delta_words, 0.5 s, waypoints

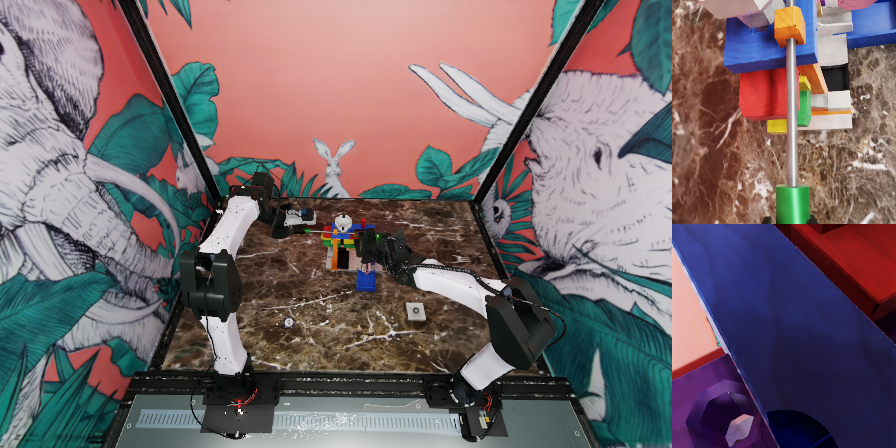R 76 684 524, -46 44 77, -3 86 -51, 32. L -100 679 543, 63 75 19, -5 29 -96, 15. Camera 874, 1 77 64, 100 -1 0

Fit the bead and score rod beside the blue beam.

R up 13 near 18 tipaway 0 close 1 L right 1 tipaway 0 close 15
